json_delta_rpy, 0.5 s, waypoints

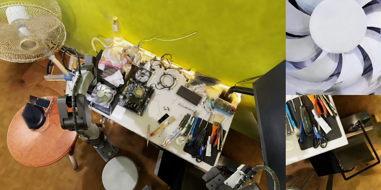R 272 -262 313, 47 2 -88, 0 -100 -2, 93. L 168 485 80, -9 25 -96, 93 36 0, 78. Camera 102 -20 1020, 24 26 -93, 73 -68 0

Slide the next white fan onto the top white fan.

{"right": {"position": {"x": 0.1, "y": 0.0, "z": 0.2}, "rotation": {"roll": 0.0, "pitch": -0.1, "yaw": 0.0}}, "left": {"position": {"x": 0.3, "y": -0.8, "z": -2.0}, "rotation": {"roll": -0.6, "pitch": 0.2, "yaw": -1.0}}}
